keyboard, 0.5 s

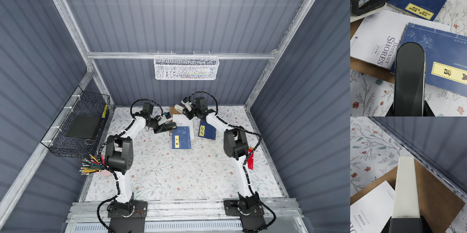R 67 792 687, -59 58 56, 67 -3 74, 24. L -65 780 538, 65 73 23, 32 2 -95, 28. Camera 913, 0 78 63, 100 0 0

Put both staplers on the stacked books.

R> d1 x5 L> d15 r3 s3 e5 x5
